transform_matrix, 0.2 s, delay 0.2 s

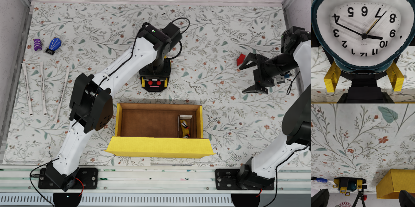R 340 -309 101, 0 52 -86, -100 0 0, 91. L 358 9 69, -1 -1 -100, -2 -100 1, 35. Camera -6 11 867, 31 -1 -95, 1 -100 1
right matrix: 0.000 -1.000 0.000 0.340 -0.855 0.001 0.518 -0.309 -0.518 0.000 -0.855 0.101; gripper: 0.091
left matrix: 1.000 -0.023 -0.008 0.358 -0.023 -1.000 -0.006 0.009 -0.008 0.007 -1.000 0.069; gripper: 0.035

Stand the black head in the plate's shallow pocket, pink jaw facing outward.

right matrix: -0.001 -1.000 0.001 0.340 -0.855 0.001 0.518 -0.309 -0.518 -0.001 -0.855 0.101
left matrix: 1.000 -0.014 0.013 0.364 -0.014 -1.000 -0.005 0.009 0.013 0.005 -1.000 0.061; gripper: 0.024
